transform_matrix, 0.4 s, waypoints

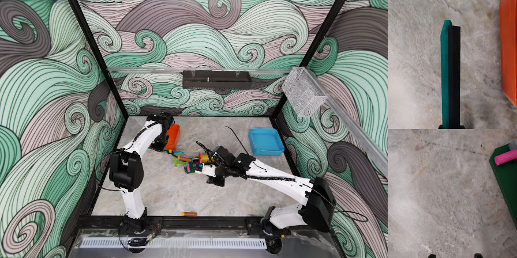R 181 -20 139, 9 47 -88, 99 -15 2, 31. L 342 243 146, 6 20 -98, 97 -26 0, 12. Camera -135 54 887, 65 0 -76, 1 -100 1
right matrix: 0.126 0.988 0.088 0.181 0.869 -0.153 0.471 -0.020 0.479 0.018 -0.878 0.139; gripper: 0.031
left matrix: 0.252 0.966 0.059 0.342 0.944 -0.259 0.202 0.243 0.211 0.005 -0.978 0.146; gripper: 0.012

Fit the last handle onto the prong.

right matrix: 0.062 0.997 0.037 0.113 0.866 -0.073 0.495 0.000 0.496 0.001 -0.868 0.091
left matrix: 0.253 0.966 0.059 0.342 0.945 -0.259 0.200 0.243 0.208 0.005 -0.978 0.146; gripper: 0.000
